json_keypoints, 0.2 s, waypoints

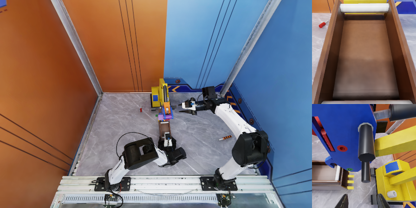R 367 -99 251, 20 88 -44, 86 5 50, 37. L 279 -13 28, 96 10 -25, 10 -99 -1, 78. Camera -128 55 874, 65 0 -76, 0 -100 0
{"right": {"points": [342.9, -204.5, 304.1, 342.3, -100.9, 237.2, 391.8, -97.9, 265.8]}, "left": {"points": [163.8, -25.6, 58.1, 284.4, -62.0, 27.5, 274.2, 35.5, 28.3]}}

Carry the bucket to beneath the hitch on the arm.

{"right": {"points": [342.9, -204.5, 304.1, 342.7, -100.8, 237.4, 391.4, -98.0, 265.5]}, "left": {"points": [167.2, -22.2, 67.5, 281.4, -39.7, 24.3, 276.5, 16.8, 25.7]}}
